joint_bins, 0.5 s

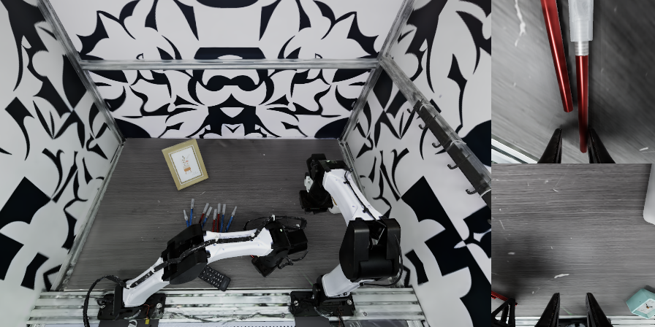R joints 3 90 73 -72 0 3, 273 -293 120, -1 0 -100, 0 -100 0, 24. L joints -75 137 114 -69 0 -116, 115 -129 14, -1 5 -100, 66 -75 -5, 27. Camera -121 -45 885, 63 -2 -78, -2 -100 1

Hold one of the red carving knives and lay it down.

128 128 128 128 128 128 62 128 127 120 136 129 128 69
